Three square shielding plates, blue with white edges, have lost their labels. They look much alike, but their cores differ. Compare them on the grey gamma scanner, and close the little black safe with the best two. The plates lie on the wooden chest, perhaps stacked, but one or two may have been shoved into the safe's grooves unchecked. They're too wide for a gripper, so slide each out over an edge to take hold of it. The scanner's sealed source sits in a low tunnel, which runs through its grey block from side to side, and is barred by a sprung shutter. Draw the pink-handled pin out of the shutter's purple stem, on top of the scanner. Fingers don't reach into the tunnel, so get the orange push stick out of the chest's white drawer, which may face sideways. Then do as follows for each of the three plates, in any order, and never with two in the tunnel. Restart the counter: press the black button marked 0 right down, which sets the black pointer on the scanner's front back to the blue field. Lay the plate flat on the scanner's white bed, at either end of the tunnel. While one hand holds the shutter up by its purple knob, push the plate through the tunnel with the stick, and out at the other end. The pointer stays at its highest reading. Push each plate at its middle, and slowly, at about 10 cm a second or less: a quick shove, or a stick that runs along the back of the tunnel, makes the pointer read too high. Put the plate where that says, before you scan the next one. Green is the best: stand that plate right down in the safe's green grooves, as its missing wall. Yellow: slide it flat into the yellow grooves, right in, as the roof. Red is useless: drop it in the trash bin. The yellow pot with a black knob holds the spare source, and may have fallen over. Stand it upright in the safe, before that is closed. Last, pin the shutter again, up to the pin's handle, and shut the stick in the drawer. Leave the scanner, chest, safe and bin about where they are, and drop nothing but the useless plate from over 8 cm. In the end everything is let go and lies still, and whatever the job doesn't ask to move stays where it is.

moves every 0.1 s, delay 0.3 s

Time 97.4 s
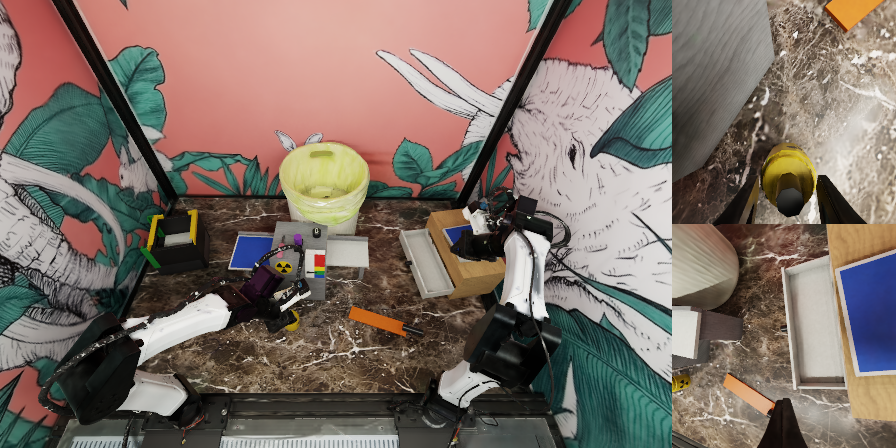C550 R587668374466583545592540495000 L475709343543587525550500414042

R522507534493528503500
R523510534493528503500
R523512534494529503500
R523511535494529502500
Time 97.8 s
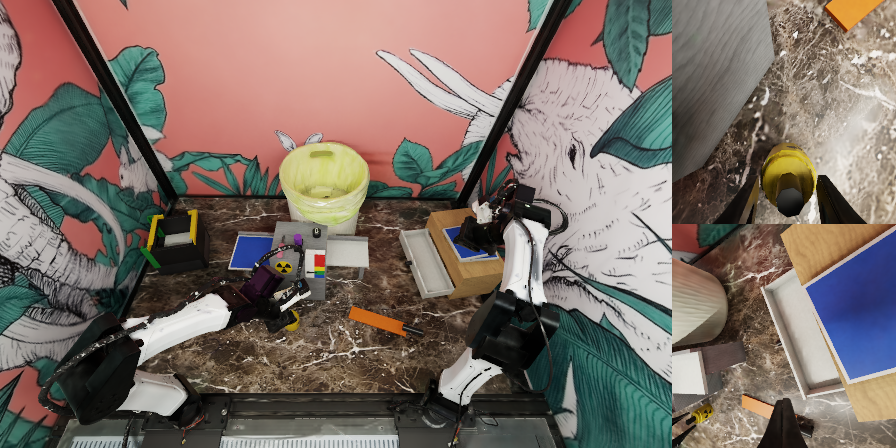C550 R590668380471585544585544472000 L475709343543587525550500414042

R523510535495528502500
R523510535495528502500
R523511535495528501500
R522512535494527501500
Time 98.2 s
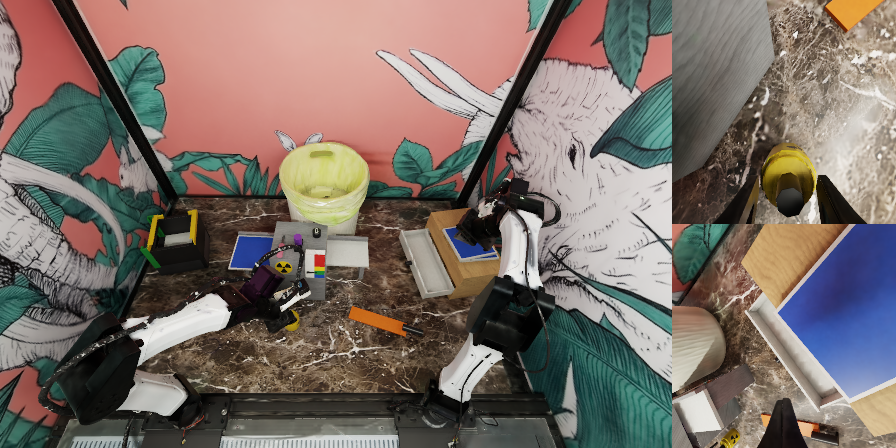C550 R594673387476587542571545447000 L475709343543587525550500414042

R521513534494526501500
R521514532493526502500
R520515528492526502500
R518515525492524502500
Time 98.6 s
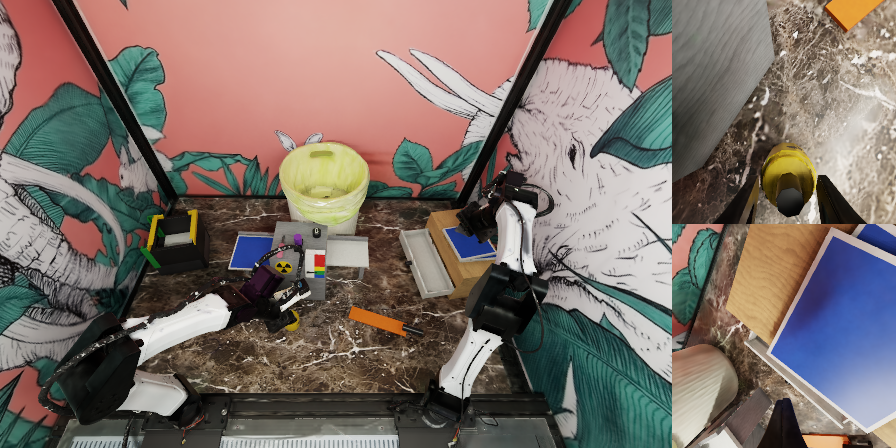C550 R598676397482589541551544426000 L475709343543587525550500414042

R515513519493520501500
R513512516495516499500
R512510514496513498500
R511509514497511497500
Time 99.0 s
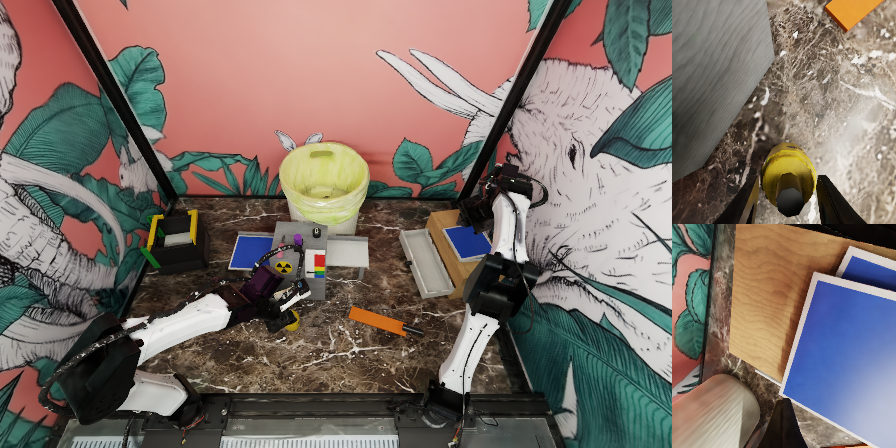C550 R601679403485591538533541415000 L475709343543587525550500414042

R511508514498509497500
R511510513498509497500
R511510513498508497500
R511510514498507497500
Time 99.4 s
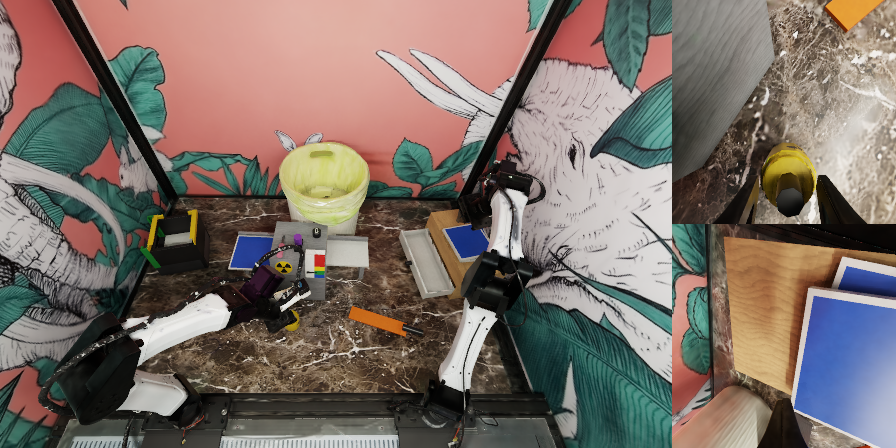C550 R603679406486592537525540412000 L475709343543587525550500414042

R510509512498506496500
R508509508498504496500
R506509504498503496500
R506508505499502495500
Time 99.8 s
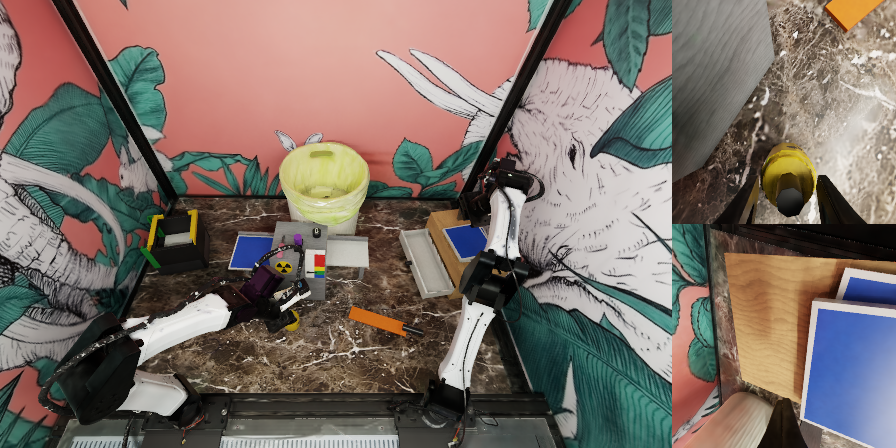C550 R604680409487592538519540410000 L475709343543587525550500414042

R507507506500502495500
R507507506500501495500
R506504507501501495500
R505503506501501496500
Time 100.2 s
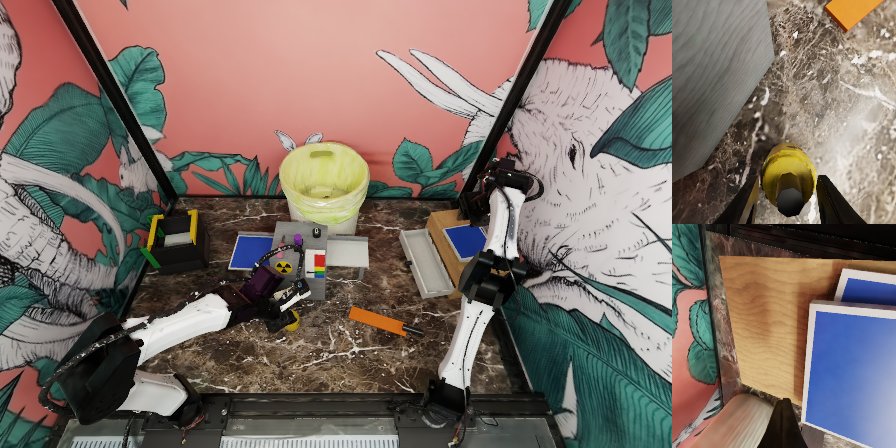C550 R604681408487593536518537409000 L475709343543587525550500414042

R504503505
R502503503
R501504501
R501502500
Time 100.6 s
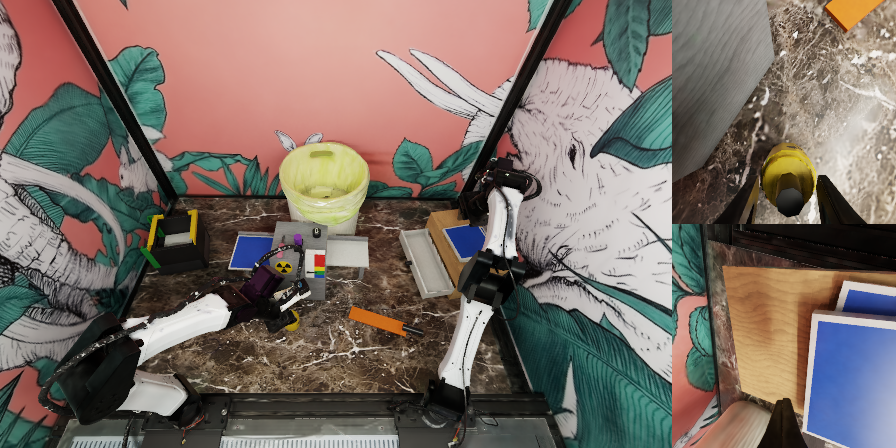C550 R605681409492593537519538409000 L475709343543587525550500414042

hold
hold
hold
R500501502 L500500500500500500460
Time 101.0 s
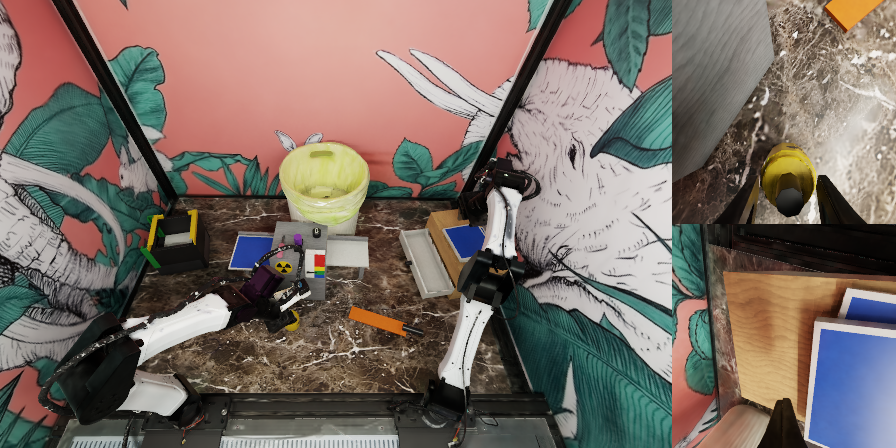C550 R606682410492593537519537409000 L475709343543587525550500414042

R501502505502500500500 L500500500500500500460
R500507507 L499500499500500501481
R499510507 L498501498500500501485
R498509508 L495501495498500503485
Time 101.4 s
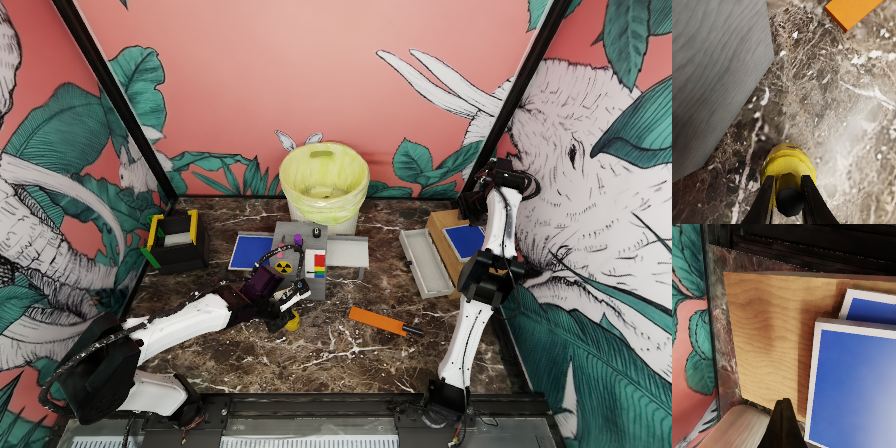C550 R606683410492593537519538409000 L475709343543587525550500413016

R497506510504499500500 L491500491496500505485
R495506508503499500500 L488486493497498506490
R494506506502498500500 L485472497499497506490
R494506503 L488472499501497504490
